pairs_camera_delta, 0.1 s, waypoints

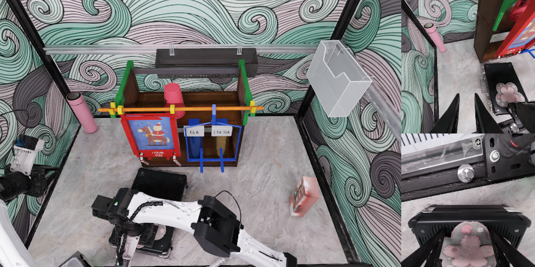R -200 349 760, -2 72 69, -98 -15 12, 79. L -418 104 650, 19 -16 97, 97 19 -16, 26. Camera 880, -1 -65 -76

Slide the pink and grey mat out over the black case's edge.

R: position x=+20 y=-31 z=+33 rotation rx=+2.7 ry=+0.8 rz=-0.1 grip=+1 | L: position x=+0 y=+0 z=+1 rotation rx=-0.1 ry=+0.3 rz=+0.2 grip=-1
